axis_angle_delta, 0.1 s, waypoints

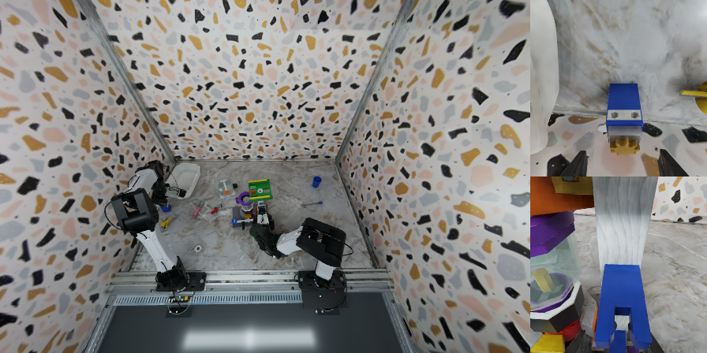R 281 -42 97, 95 11 -28, 12 -99 2, 43. L 367 484 89, -2 25 -97, -99 -15 -2, 55. Camera -138 -48 898, 64 -2 -77, -1 -100 1

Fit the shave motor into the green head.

right position: -0.1 -0.2 0.3; rotation: -0.68 -0.30 -0.67 0.8; gripper: 4.4
left position: -0.2 0.1 -0.1; rotation: 0.30 0.91 0.30 1.2; gripper: 5.4
